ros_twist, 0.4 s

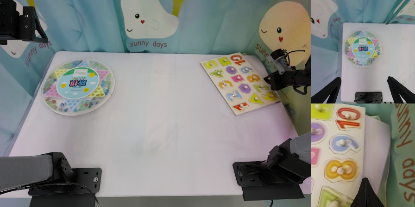R 371 -456 14, 60 13 -79, 35 -93 11, 0. L 272 344 302, 46 -3 -89, -1 -100 2, 92. Camera -59 55 546, 52 -4 -86, -4 -100 2

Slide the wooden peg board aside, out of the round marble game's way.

right_twist: {linear: {x: -0.106, y: 0.049, z: 0.000}, angular: {x: -0.01, y: 0.00, z: -0.11}}
right_gripper: {position: 0.000}
left_twist: {linear: {x: 0.000, y: 0.000, z: 0.000}, angular: {x: 0.00, y: 0.00, z: 0.00}}
left_gripper: {position: 0.092}
